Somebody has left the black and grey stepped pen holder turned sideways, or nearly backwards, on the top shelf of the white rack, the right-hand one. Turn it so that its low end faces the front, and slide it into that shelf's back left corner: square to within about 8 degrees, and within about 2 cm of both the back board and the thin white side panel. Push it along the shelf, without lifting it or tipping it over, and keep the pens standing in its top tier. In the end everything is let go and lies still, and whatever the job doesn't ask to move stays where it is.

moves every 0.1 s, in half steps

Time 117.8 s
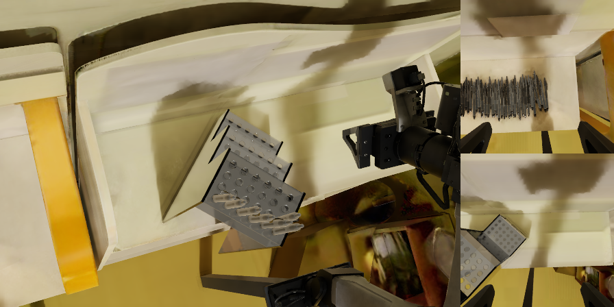C570 R610673306488587548597499526092 L439673263488587548597501523092

R493502503498504502460 L510500500502502502460
R487506503497506505460 L520500500503502505460
R476510507494512509460 L547502501507506507460
R467514510491518513460 L567494502513506509460
R460518514489524516460 L598488502518508510460
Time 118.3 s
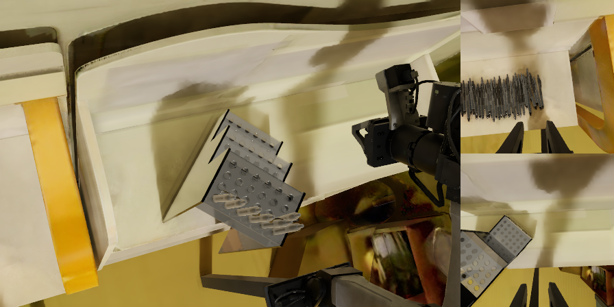C570 R606674306485588546597504523015 L449676263490587548599503515016

R460520516487528516476 L614486503523508509475
R457520520486532518494 L632494503525508505493
R453520521486536518500 L636498504526506501500
R450516522488540520500 L638502502531504500500
R448514522490542520500 L638502502535502499500
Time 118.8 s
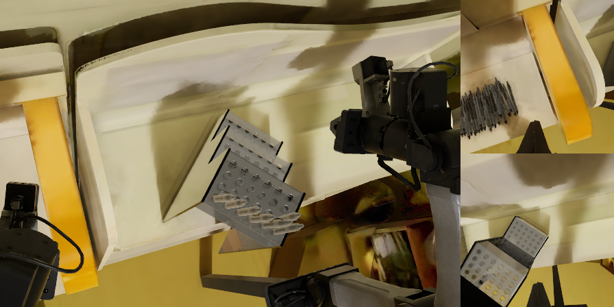C570 R596679308483591537599515507000 L482679260499582558600507493000

R446512524490542520500 L638506496539498498500
R444512525490544520500 L634504495542496494500
R441514527490544520500 L633508491544494493500
R441510529490546520500 L635514491545494491500
R441508527492546521500 L639522488547494491500
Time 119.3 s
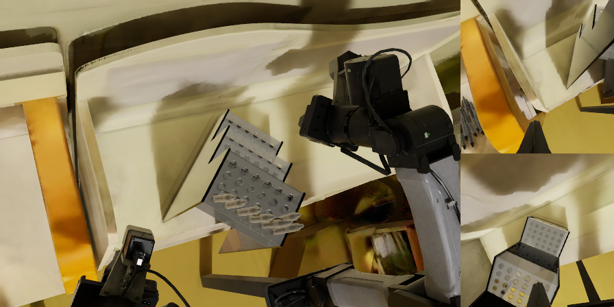C570 R584685311481593531595525484000 L514687253507570571597512479000

R439506528492546521500 L642524486549494492500
R439508526490544520500 L646524487549494488500
R439508526490544520500 L649524490550494486500
R442510525490544518500 L649526492550496486500
R440510522490542518500 L653524493550496486500
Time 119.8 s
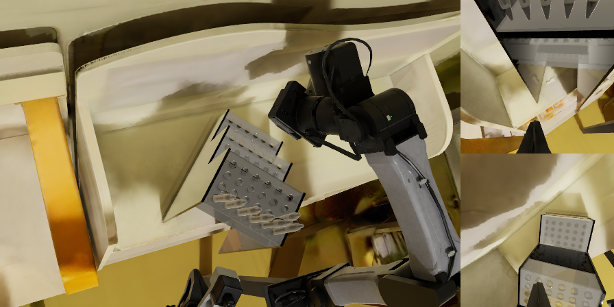C570 R572689314478594528586532461000 L544699247511552584595520475000

R443508521490540518500 L646518495548496483500
R445508521492538519500 L646508497547496481500
R449506520492536517500 L624492501543494478500
R451504519492532517500 L606484501541494482500
R456502515493528515500 L575476503537492487500
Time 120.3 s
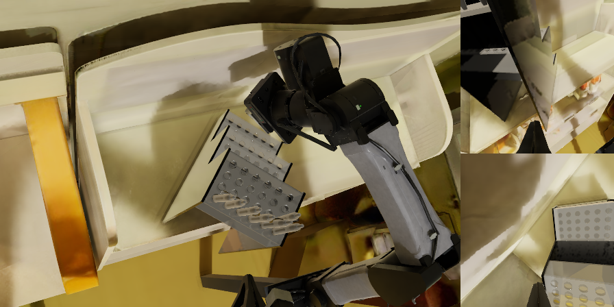C570 R563693316476593526574535443000 L569709245514533593595521478000

R463500513493524513500 L553474503533492490500
R472498508496516511500 L530472502524492493500
R480494506498510508500 L516472501517494495500
R485494503499506506500 L510474500513496497500
R487494501499504506500 L506478499511496498500
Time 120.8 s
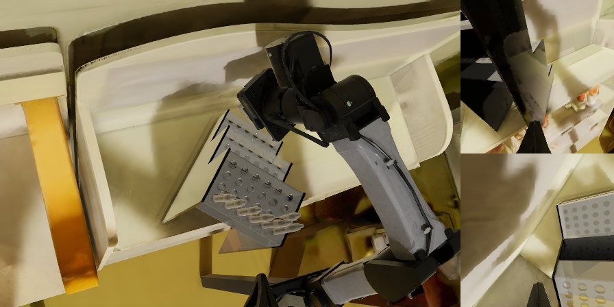C570 R561693317475593527568536437000 L574708245514525596596519481000

R487494501 L506482499511496498500
R487494501 L504484499508496500500
R490494500 L504484499508496500500
R490494500 L504486499508496502500
R490496500 L504486499508496502500
R490496500 L504486499508496502500
R490496500 L504488499508496502500
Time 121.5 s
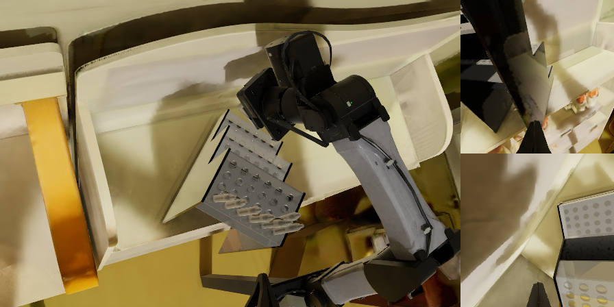C570 R561693318475593527568537436000 L574707246514523596597518482000

R490496500 L502488498508496502500
R490496500 L502492498506498501500
R490496500 L500494498
R490496500 L502494498
R490496500 L500494498
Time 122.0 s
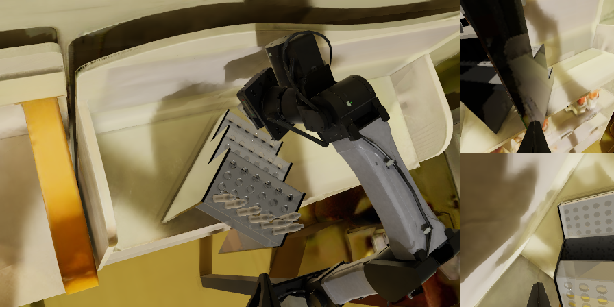C570 R561693318475593527567537436000 L574706246513522597597519483000

R490496500 L500494498
R490496500 L500494498
R490496500 L500494498
R490496500 L500494498
R492496498 L502496498
R496500499
hold
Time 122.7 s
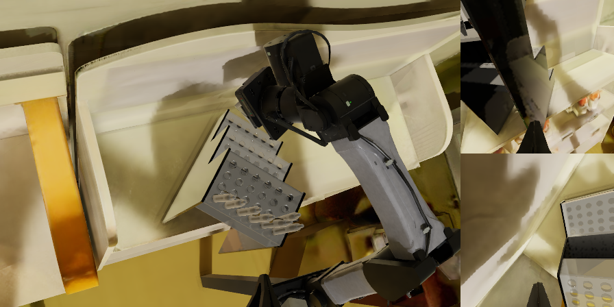C570 R559693318474593527567538436000 L574706245513521597597519483000

hold
hold
hold
hold
hold
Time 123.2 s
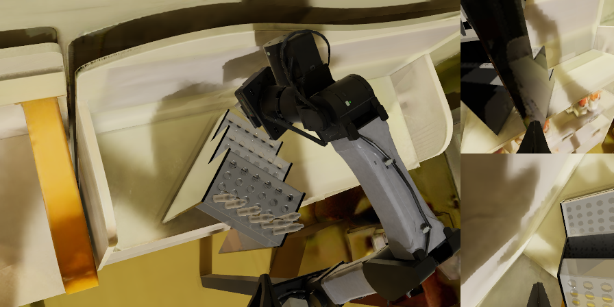C570 R559693318474593527567538436000 L574706245512521597597519483000

hold
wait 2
R489514494498498498500 L507500507
R480528488495496497500 L513500517500496500500
R464550478491494496500 L519502537500494500500
R453570472489490496500 L518504553500492500500
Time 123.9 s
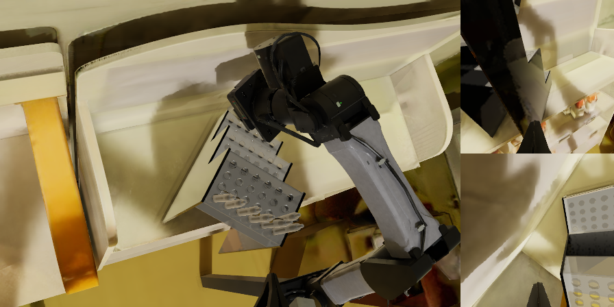C570 R556695316474593525569536437000 L578705247512520597597519484000

R452586466485488495500 L504508572500488502500
R456590464483488494500 L498506581498488500500
R470578469485488495500 L489504575498490498500
R481568472487488495500 L484504566496492497500
R499550477489488496500 L482504547496496497500
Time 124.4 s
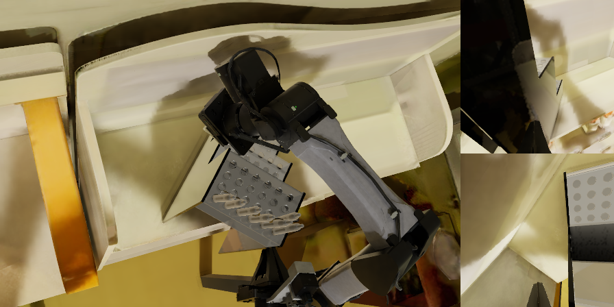C570 R549708311475596515574529439000 L576705259503518598598519493000

R511540478491488494500 L481510535495498497500
R515528485495490495500 L482512519495502497500
R518524491497492493500 L478514510493504496500
R524516501502496492500 L464510505493506494500
R531514508506500493500 L452500504492506490500
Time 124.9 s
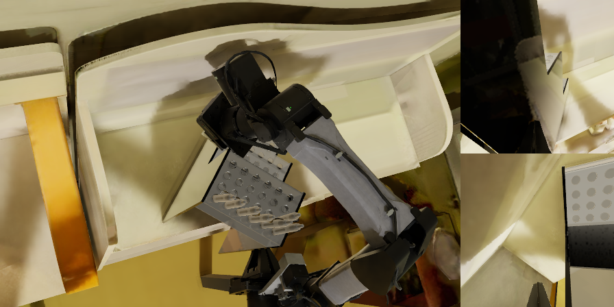C570 R549711310475596512576527441000 L573708262501519598598519495000

R541514517508506491500 L437486507491504484500
R552514523510512492500 L426476511491502482500
R565510524510516490500 L416478520491500482500
R573506521508518489500 L409482526491498482500
R581504513504518489500 L409484534490498482500
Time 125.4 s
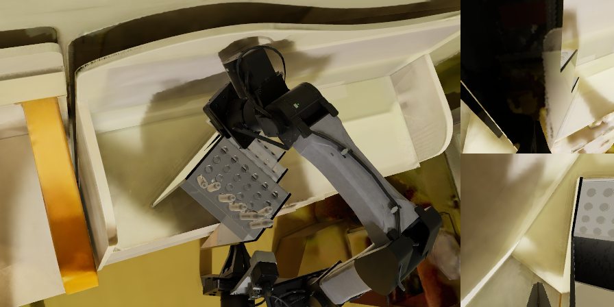C570 R552712317473594521571534438000 L561708262506524597599513490000

R586508508502518490500 L410486539488500481500
R589510496496516491500 L415488544488502481500
R591514484490514490500 L417492546488502481500
R592518472481510492500 L424494552487502483500
R589520457475506493500 L429496555485504483500
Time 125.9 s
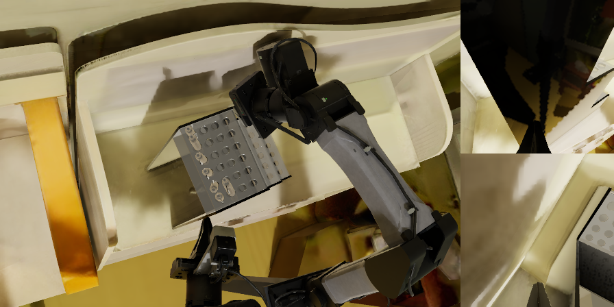C570 R561710323472592527562538432000 L548707269508530595599503490000

R585522442468502496500 L437496558485508483500
R582524429464498497500 L443498560486510481500
R579528414460494498500 L453498562486514479500
R575530403457492499500 L463496562486516479500
R566528389455490501500 L473496562488518477500
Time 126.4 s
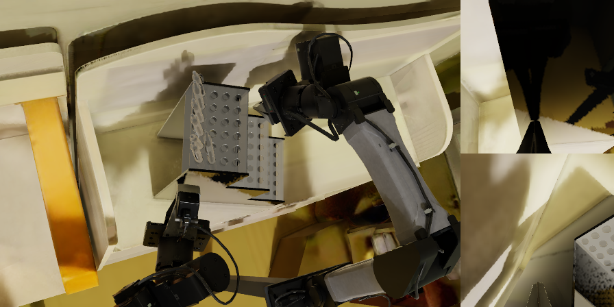C570 R574710323469593522556536425000 L536708283511538592599494490000

R558526377453488502500 L483492562489520475500
R549526369453488502500 L497488563491524474500
R544524364454488505500 L509486567491526474500
R536518364456488505500 L526480571493526472500
R529512369460488508500 L540480574495528473500
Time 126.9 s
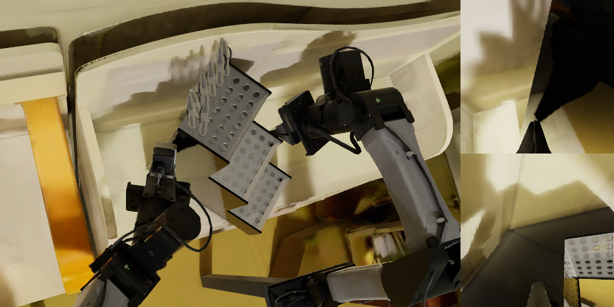C570 R583712311466594506556526421000 L531710297518544588598484488000

R522506376465488509500 L551480568497530473500
R516502383469488510500 L560476565498532471500
R512498394474490509500 L564472554500532471500
R508496404478490510500 L563472542502532472500
R503496417480492510500 L556472526501530474500
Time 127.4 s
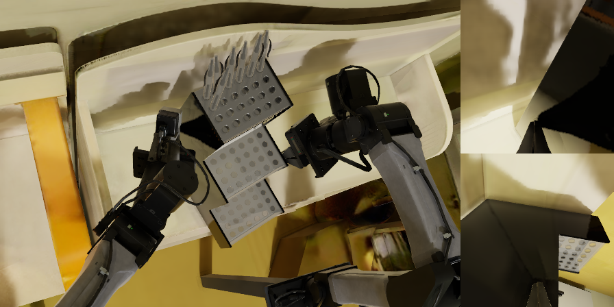C570 R586713300463593496558520421000 L535711309529546584595475481000

R501496427482494510500 L550472516503528476500
R498496438484494509500 L543470507504524478500
R499496445484494507500 L538470502504522480500
R499496447487494505500 L533470499506518483500
R498496449487494505500 L531470500506516483500
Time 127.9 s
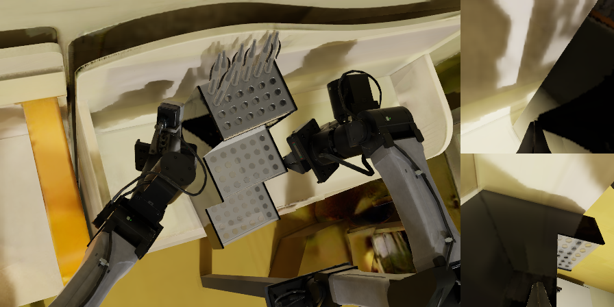C570 R586713298461592494558519420000 L537711311533546582593472478000

R500496451487494505500 L531470500505516485500
R500496451487494505500 L531470500505516485500
R500496451487494505500 L531470500505516485500
R500496451487494505500 L531470500505516485500
R500496451487496505500 L531470500505516485500
R500496451487496505500 L529472500505516485500
R499498453487496505500 L527472497505514487500
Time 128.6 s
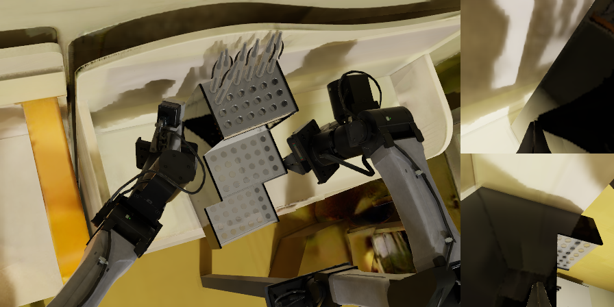C570 R586713297461592493558519421000 L538710312536545582592470476000

R499498455489496506500 L523476497504510489500
R499498455489496506500 L521480496504508491500
R499498455489496504500 L519482496504508491500
R499498455489496504500 L519482496504508491500
R501496457489496504500 L517482495504508493500
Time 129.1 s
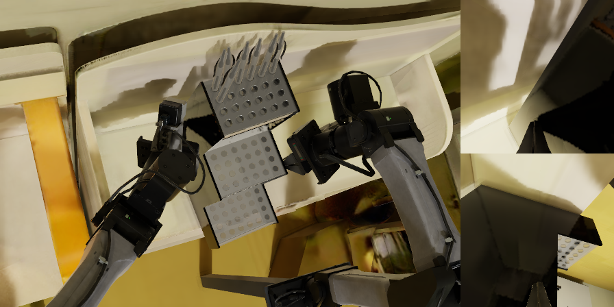C570 R586713297461592493558518420000 L539709312538544581591469474000

R501496457489496504500 L517484495504508493500
R501498457489496504500 L515484495504508493500
R501498457489496504500 L515486495504506493500
R501498457489496504500 L515484495504508493500
R501498457489496504500 L515486495504508493500
R501498457489496504500 L515486495502506492500
R500496461491496504500 L513488495501506494500
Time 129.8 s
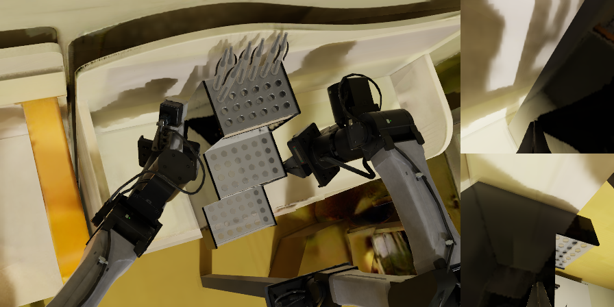C570 R586713295461591491558517420000 L539709312539543581591468473000

R500496469491496504500 L511490496501506494500
R500496482493498503500 L511492496501504496500
R499498487 L509492496
R498498489 L509494496
R498498491 L507494495
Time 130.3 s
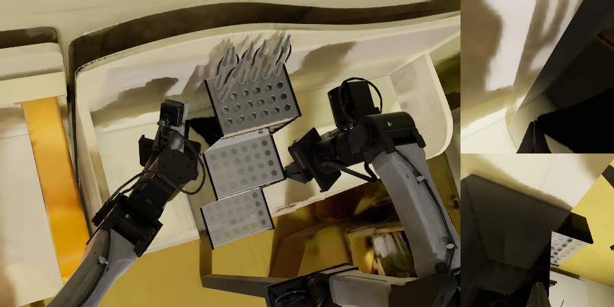C570 R586713292460591489559516421000 L540708312540542581590467472000

R497500493 L507496495
R497500493 L507496495
R499498494 L507496495
R499500494 L507494495
R499500494 L507496495
R498500491 L507496495
R498498491 L507496495
R498500491 L507496495
R499500494 L507496495
R504512503495500505500 L498496479498500500500
R508526512494500511500 L490496461495498503500
R505556524491502514500 L484500431490494508500
R504582538490500516500 L475504401487490514500
R494598550492500519500 L474518378482486519500
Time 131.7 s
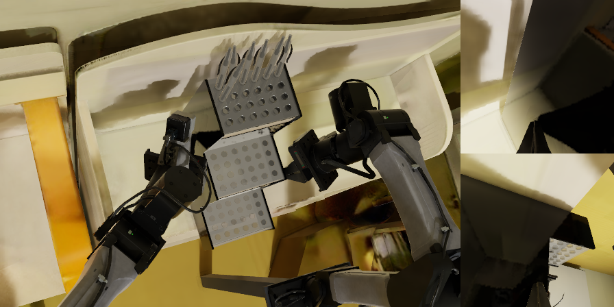C570 R587720293453587482557514419000 L543705303543543580589466470000

R486598556498500520500 L467538373479480524500
R479574551504500521500 L463566372476474530500
R475554540506500522500 L462584370474472536500
R474532529506502522500 L462594370476470538500
R472522519504502521500 L459592371478470538500
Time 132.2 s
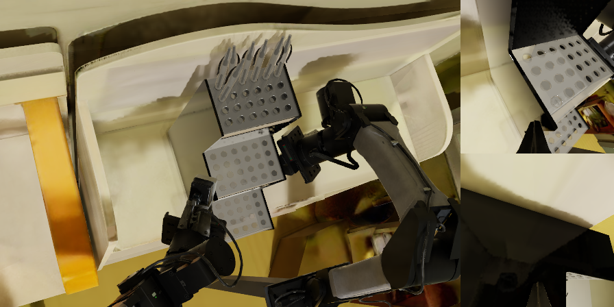C570 R584730297445581480555518418000 L550710279539553575592470473000

R450516504499500522500 L453592380484470538500
R431514496498498522500 L450594388486468538500
R415512489496496522500 L443602402490468539500
R405508485494498521500 L440612414492470541500
R407506487492500521500 L431618437495470544500
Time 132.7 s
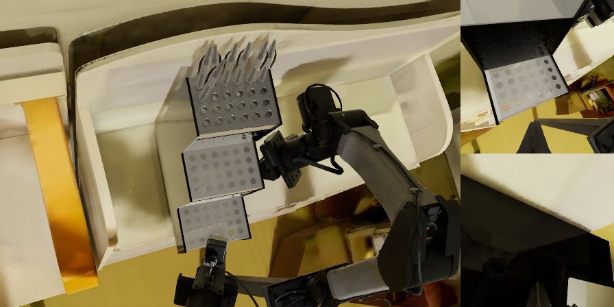C570 R572731294437574477556523420000 L556725252529565570596478481000

R408506491494502519500 L425612456499470543500
R407504493495502515500 L411598488503468544500
R407506495495502515500 L399584514506468542500
R406504501497502514500 L380560539510466543500
R405506507497502514500 L367542552509468545500
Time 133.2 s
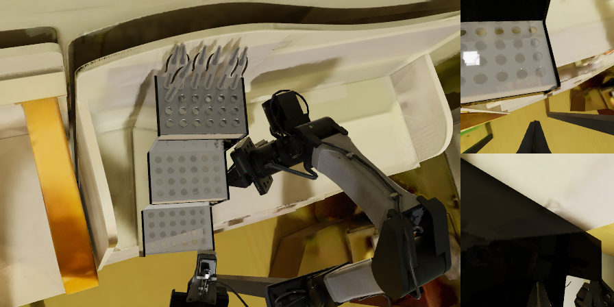C570 R557731289434570473558524422000 L552741248514570570599488493000

R403508515497504514500 L348528552509468547500
R401508525500504512500 L339524538508470551500
R408504538503506513500 L354518523506476550500
R413496554507508514500 L371506520509478547500
R423492558511508515500 L385498523510478543500
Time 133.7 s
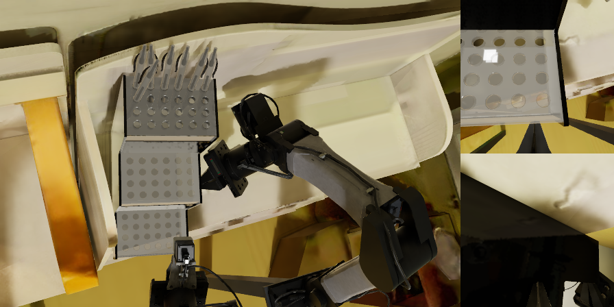C570 R546734288433568469557520420000 L540744254500572569600497503000

R428488554513506515500 L389496522510478543500
R440488543514504513500 L396496521510480543500
R450490533510502512500 L406496519508482542500
R467492530508502510500 L417496518506484542500
R482490529509502508500 L421496516506484542500
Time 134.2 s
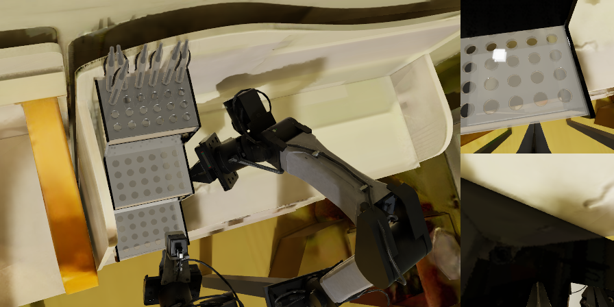C570 R541733291431567472555524420000 L536744256492572569600502509000

R508482528507504507540 L424492503504486540500
R531472529509506506540 L428488493504486538500
R556454526511508508540 L435472466503490535540
R572436515511508506540 L447460442501496533540
R580430500509506504540 L453442419502502531540
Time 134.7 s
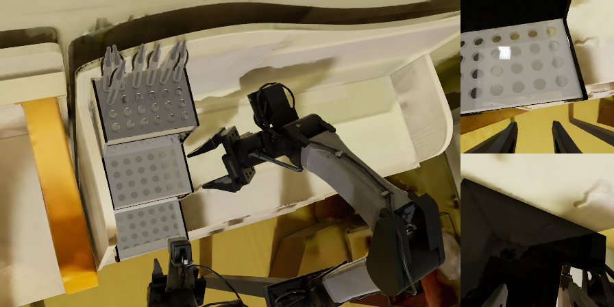C570 R550726295428566479550528418073 L538742250488573567599506511042

R576436487505506503526 L455428409502504529540
R560454484502502500510 L450422426503502525540
R546468483500502500500 L444428444503498523527
R525484489 L430450473505494526511
R513492495 L424468492504494529500
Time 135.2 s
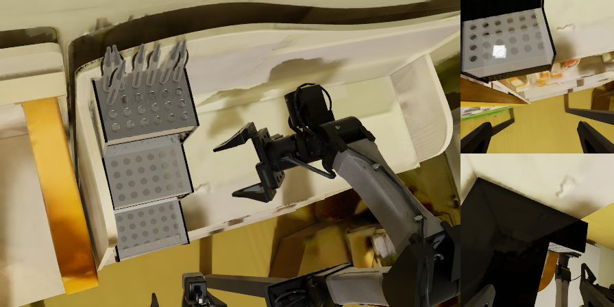C570 R560718293427566481547529417091 L541734237493574567600504506091

R506494499 L426476503506494530500
R503496505 L431478506507496528500
R503496507 L435476507507496526500
R502496509 L437476507507498526500
R503496507 L437476507507498526500
R502496509 L439476508507498526500
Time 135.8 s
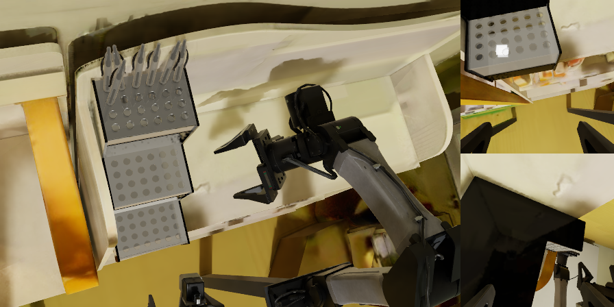C570 R560718292427566480548528417091 L540734236491574566600506507091

R501496506 L439476508507498526500
R501496506 L439476508507498526500
R501496506 L439476508507498526500
R501496506 L439476508507498526500
R501496506 L442478506507498524500
R501496506 L446484505507498524500
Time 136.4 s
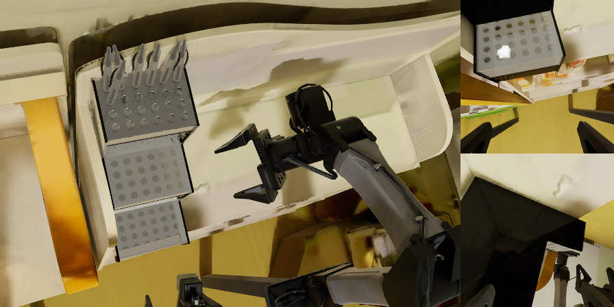C570 R561718292427566481548529417091 L538731236490574567599507508091

R501496506 L454492505506498522500
R499496504 L456496505506498522500
R499498504 L458498506504498521500
R499498504 L460498506504500521500
R499500504 L460498504504500521500
